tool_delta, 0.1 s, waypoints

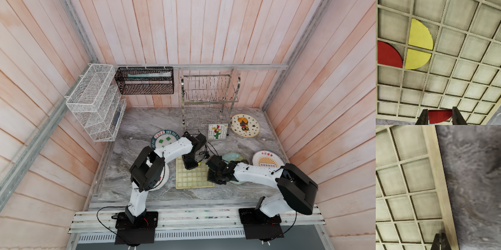R 146 875 302, -22 96 19, 95 25 -17, 1. L 16 839 356, -1 100 -8, 32 -7 -94, 23. Camera 892, 1 78 62, 100 -1 0

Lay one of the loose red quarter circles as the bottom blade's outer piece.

R491515511494496500501 L524499516503509536489
